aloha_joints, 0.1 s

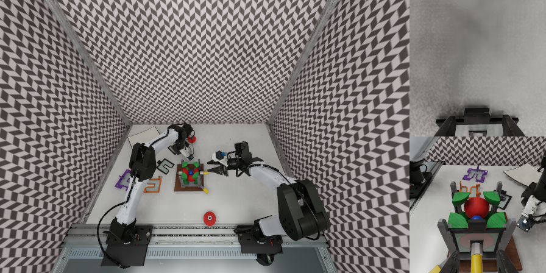R joints 14 87 46 -11 -67 -51, 272 -76 169, 2 96 -29, 100 -1 1, 35. L joints -26 144 125 -67 -15 108, 466 121 18, 16 18 -97, -71 70 1, 43. Camera -45 -55 799, 63 1 -77, 0 -100 -1
[-0.457, 2.518, 2.184, -1.173, -0.258, 1.893, 0.47, 0.243, 1.521, 0.808, -0.194, -1.178, -0.888, 0.38]

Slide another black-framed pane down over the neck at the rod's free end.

[-0.456, 2.520, 2.174, -1.163, -0.250, 1.895, 0.48, 0.243, 1.521, 0.808, -0.194, -1.178, -0.888, 0.38]
